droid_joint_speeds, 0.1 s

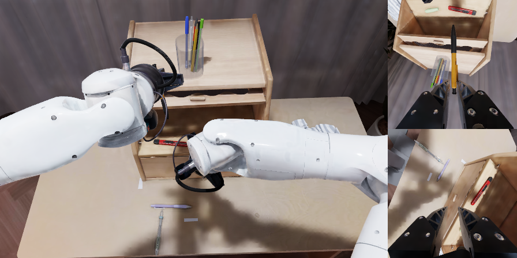R joints 14 -58 -12 -111 13 48 61, 422 -6 245, 33 12 -94, 81 48 34, 21. L joints -42 -43 15 -115 22 -10 -66, 510 94 498, 83 -11 -55, 1 98 -18, 10. Camera 9 -3 983, 58 2 -81, 0 -100 -3

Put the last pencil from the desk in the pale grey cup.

[-0.42, -0.13, 0.10, 0.24, 0.20, 0.17, -0.18, 0.74, -0.03, -0.10, -0.04, 0.22, 0.39, -0.18, 0.32, 1.00]
